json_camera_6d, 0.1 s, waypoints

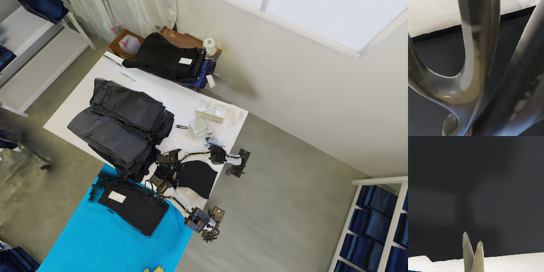R -190 231 1243, -8 52 85, 97 25 -7, 8. L -209 302 1218, 7 3 100, -95 -31 8, 46. Camera 1364, 0 -29 -96
{"right": {"position": [-0.190, 0.231, 1.243], "rotation": [0.245, -0.819, 0.518, 0.967, 0.248, -0.065], "gripper": 0.008}, "left": {"position": [-0.209, 0.302, 1.218], "rotation": [-0.309, 0.951, -0.011, -0.949, -0.307, 0.078], "gripper": 0.046}}

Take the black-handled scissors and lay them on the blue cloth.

{"right": {"position": [-0.190, 0.231, 1.243], "rotation": [0.246, -0.820, 0.516, 0.967, 0.245, -0.071], "gripper": 0.000}, "left": {"position": [-0.209, 0.304, 1.223], "rotation": [-0.306, 0.952, -0.025, -0.949, -0.303, 0.092], "gripper": 0.042}}
